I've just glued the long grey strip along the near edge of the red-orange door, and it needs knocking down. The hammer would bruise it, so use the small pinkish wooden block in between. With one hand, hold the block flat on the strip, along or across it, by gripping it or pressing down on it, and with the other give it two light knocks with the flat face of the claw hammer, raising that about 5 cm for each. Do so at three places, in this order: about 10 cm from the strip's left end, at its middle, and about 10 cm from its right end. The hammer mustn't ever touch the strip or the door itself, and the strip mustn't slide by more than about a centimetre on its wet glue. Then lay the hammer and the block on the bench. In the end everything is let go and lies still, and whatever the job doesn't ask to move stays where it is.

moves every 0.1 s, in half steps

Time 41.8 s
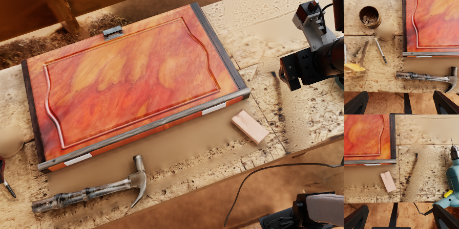C564 R557639344487590543594498533092 L396631295480587544594504535092

R497518495502498501500 L515516500499508502500
R494534492503496503500 L529532502499516502500
R491552487507494504495 L546548501499526504492
R488544486515492507495 L557546505505534510492
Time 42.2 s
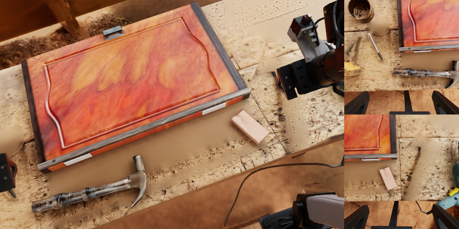C564 R557649341487592538594499533089 L401640294485590541596504528087

R483538488520488508500 L558542507509536511495
R478536495522486509500 L558542509509538511495
R475540499522484511500 L554542515509540511495
R477534501522486511500 L548538515509538511500
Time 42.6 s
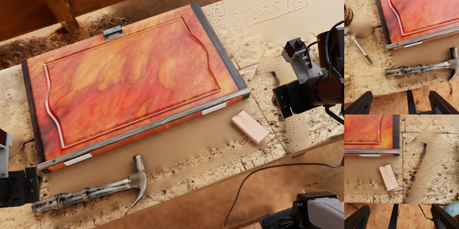C564 R556660337484590541593499537088 L412650294490590542599507509080

R477534501522484511495 L548538515509540511495
R475534501524484511495 L552540514512544510495
R478522504522486511500 L544528514510538507500
R479524502522486511500 L546532512510542507495
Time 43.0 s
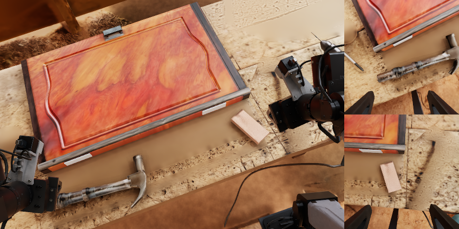C564 R554670335480588543591500541083 L419659293495590543599510490075

R477526506524484511500 L552534516510546507495
R479538500523482513495 L561544512508554507493
R479538500523482513495 L561544512506558506495
R480530504525480514495 L554540515509560505493
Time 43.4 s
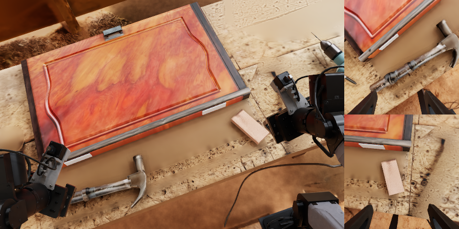C564 R553679332476586545589501545079 L426668293500591542594514470067

R477524507525480514500 L552538514509562505495
R478520510527480515500 L551538511507562504493
R478518510527478515500 L551538511505564504495
R479516508527478515500 L547540510503564503500
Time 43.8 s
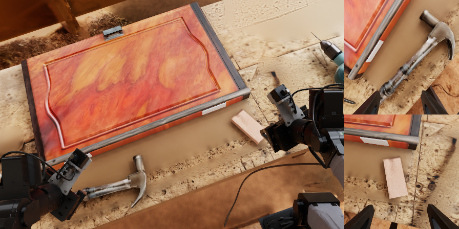C564 R552689330468581548586503552077 L433676292509591540580517442059

R479512508526478512500 L543540509503564503500
R478508510526478512500 L542536507503564503500
R480504511526478512500 L541532504502562501500
R482496511524482511500 L535522502502548499500
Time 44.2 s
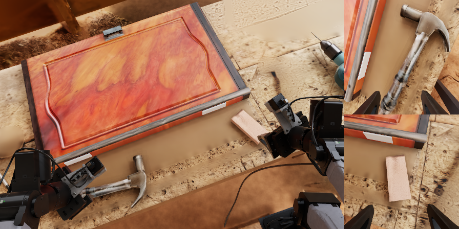C564 R551694330463578550582503557077 L437682291515592536563519425058

R483492509522482511500 L531520501501544498500
R483490509522482511500 L530518499501542498500
R485492508520484510500 L530518497499542498500
R486492506516486509500 L526512496499534496500
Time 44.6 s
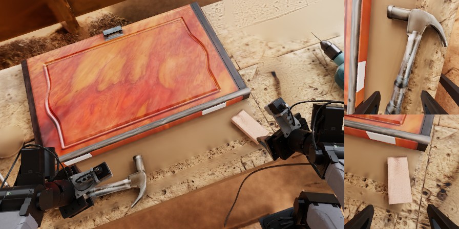C564 R551697330458574552579502561077 L439685291520593532546520414058

R484492505516486509500 L526512496499534496500
R486494506516486509500 L526512496499534496500
R486498504516484509500 L526516496499538498500
R486496504514486509500 L526512496499534496500
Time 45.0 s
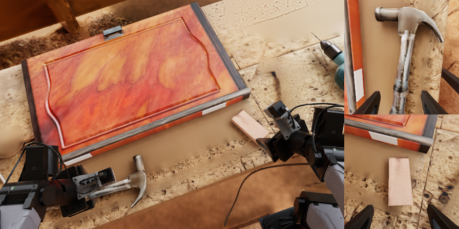C564 R551698330455571554577500564077 L440688290522594528534520408058

R486490504512488508500 L524506497499526496500
R486486504510490507500 L522500496500516494500
R488488505508492507500 L520496496500512492500
R489488503506492506500 L518496495499508491500
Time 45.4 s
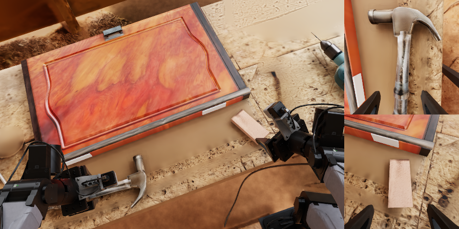C564 R550698330453569555576499566077 L440689290523594527527520406058

R489490501506494506500 L518496495499508491500
R491492501505494506500 L518496495499506491500
R494496500503496505500 L516496496498504493500
L511498497497504495500
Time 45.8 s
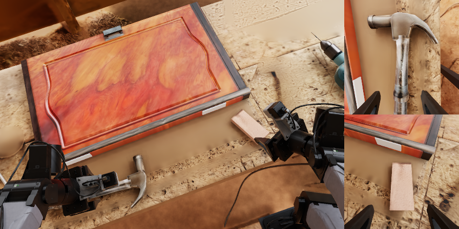C564 R549697330450566556574499567077 L442689289526593526526520405058

L507498498
hold
L500496500
L500496500
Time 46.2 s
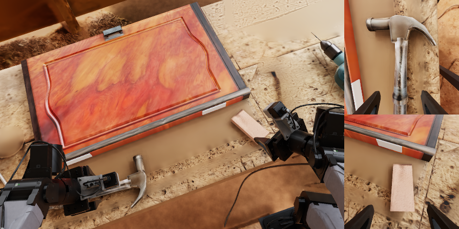C564 R549697330449566556573500568077 L442689289527593526525519405058

L498496499
hold
hold
hold
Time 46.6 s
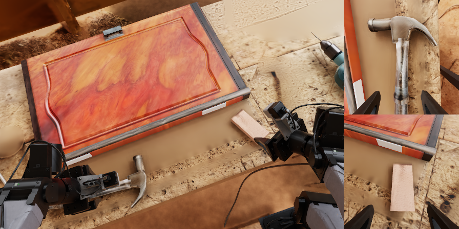C564 R549697330449566555573500568077 L442688290527593526525519405058

hold
hold
hold
hold
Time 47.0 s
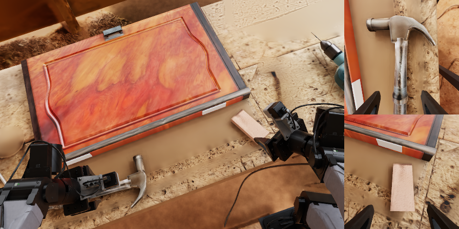C564 R549697330449566555573500568077 L442688289527593525525519405058

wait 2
R499510504 L506510508
R496518507 L515520513
R493528510 L521532519
R493528517 L522544524
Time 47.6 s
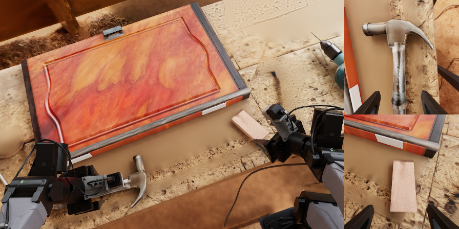C564 R548701330448567554573502568077 L445690290528593524522518404058

R494524519 L516552524502494501500
R497522522505504497500 L511558520502492501500
R500520521506504495500 L505556516503492503500
R500518521507504496500 L504552516503492503500
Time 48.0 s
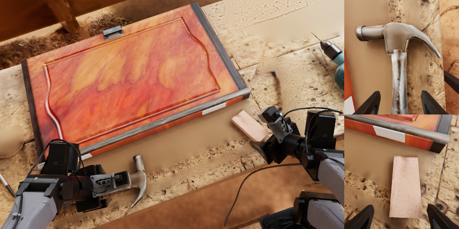C564 R547706331448568552572503569077 L447696292529593523522517404058

R501510517507504496500 L500540515503494503500
R502508515507504498500 L496538513503494503500
R502506515505504497500 L495538509503494503500
R500510513503504497500 L496540505503494505500
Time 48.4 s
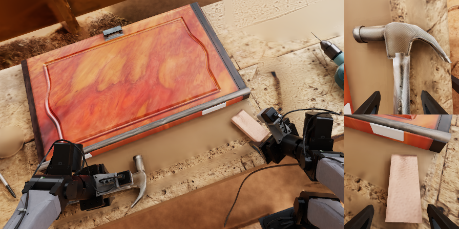C564 R547708331448567553573502569077 L448699293529593524523518404058

R501508511 L495534503501494504500
R501508509 L495532503501494504500
R501510509 L493534502501494504500
R501512509 L494538500501494504500
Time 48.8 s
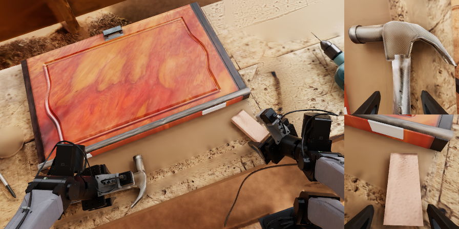C564 R547711332448567553573501569077 L448702293529592524522518404058

R501510509 L494536500501494504500
R501502509502504499492 L494528500501494504500
R501498509502504499492 L493522502501494504500
R502498507 L494520500501494504500
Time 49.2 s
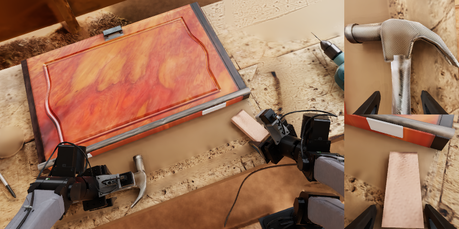C564 R547711332448566554573501569069 L448703294529592525523519404058

R501500504 L494522498499494504500
R501500504 L492522498499494504500
L492518498499494504500
R501502502499504498492 L494510500501496504490
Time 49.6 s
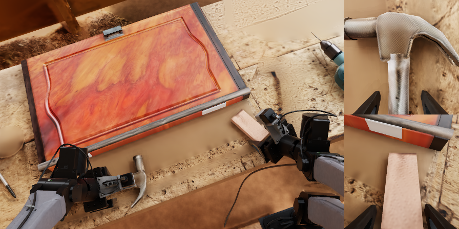C564 R547711333449567555573501568067 L448705293528593525524518405056

R501502502501502498492 L498504501501498502490
L499500502500498500494
hold
hold
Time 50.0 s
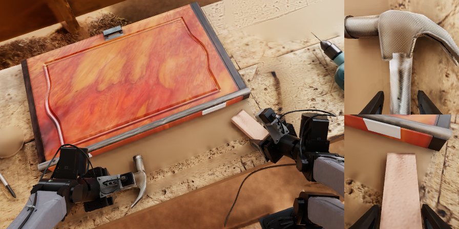C564 R547711333450567555574500567062 L448706294527593526525519405049

hold
R501500498498500499460 L501500498500500500460
R501500498498500499460 L501500498500500500460
R501500498498500499460 L501500498500500500468
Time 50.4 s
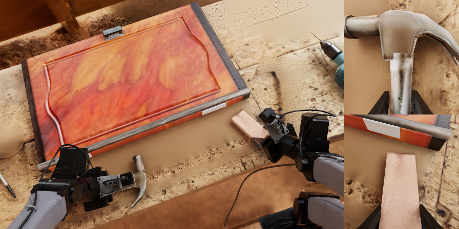C564 R547711333450567555574500567048 L448706294527593526525519405033

R501500498498500499460 L501500498500500500468
R501500498498500499460 L501500496498500499468
L501500498
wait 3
R501482498 L501480498
R501464498 L501460498
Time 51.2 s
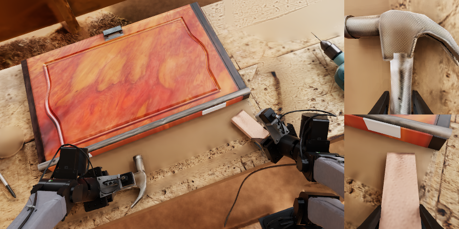C564 R547711332450567555574500567048 L448706294527593526525519405033

R500426500 L495440503499494498490
R498396506 L492422506495488496490
R494388505501496502490 L488412517498482493490
R491400495495492503490 L487404529501478490490
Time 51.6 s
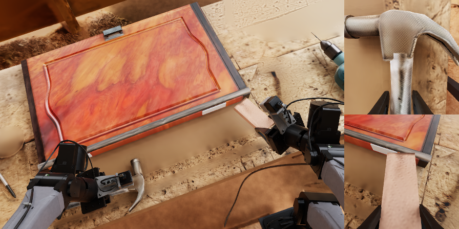C564 R548696335451565558574496567048 L447703291525595517529509405033

R488428486489490503490 L488406540508478488490
R470434482491486503490 L488404546509474486490
R451430483497480503490 L488404546507472483490
R445428487501478504490 L489408543505472483490
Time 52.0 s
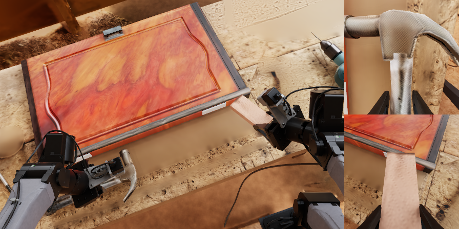C564 R543685332447568550569500572048 L443694295524596517543505410033

R437440495503482503490 L489412543505470478490
R429454499501486502490 L491416541503468476490
R427466500501488502490 L495422538501470475490
R426474509503490503490 L494418540502470473490
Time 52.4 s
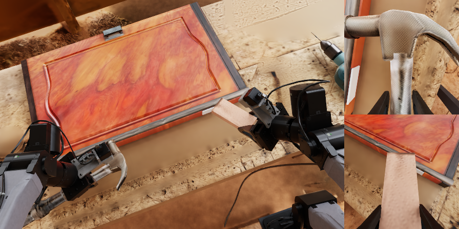C564 R532680328441569542559501581048 L438688300524596516558499419033

R424478516505492504490 L493414542503468470490
R422476522509492505490 L493416542505470470490
R415466530512494508490 L493414542507468471490
R409460537517494512490 L493414542506468468490
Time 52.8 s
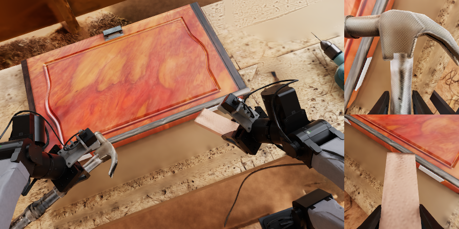C564 R522683325440573533553504585048 L434683304527595516570493429033

R409458537517494512490 L495416538507470469490
R407458536517492512490 L492416539507470469490
R401456536517492514490 L492414539508468467490
R403456535519492514490 L495414538510472468490
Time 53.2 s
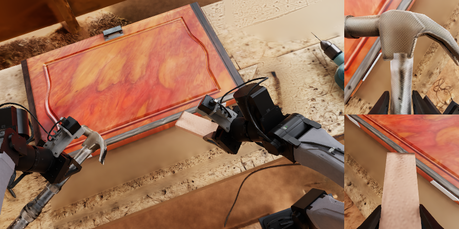C564 R510683325439574528546504589048 L428678308530594517580485442033

R400460532518490516490 L492414539511470466490
R396460531516490515490 L493412537511470466490
R396460531516490517490 L495414536512470466490
R393458528516488517490 L495412536515470465490
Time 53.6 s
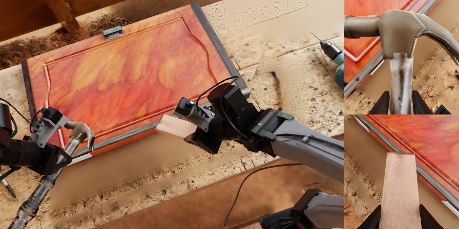C564 R496683324436574523537503593048 L421673313535591521588476460033

R391460527514488517490 L496410534516470463490
R394460526514488517490 L498410535516472463490
R390462523514488517490 L497408537517470464490
R391466521512486516490 L498408535520470462490
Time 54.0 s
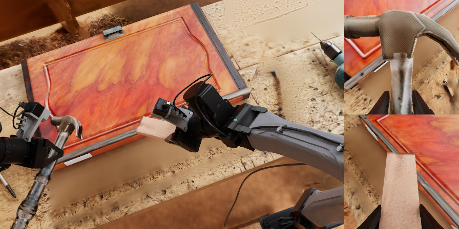C564 R483682324434573518529503596048 L416668316539588526591467476033

R395468520512488516490 L500408534522472463490
R394470520510486516490 L498406533522470461490
R391470515510482516490 L496402534525468460490
R404470514510484516490 L501406532526474462490
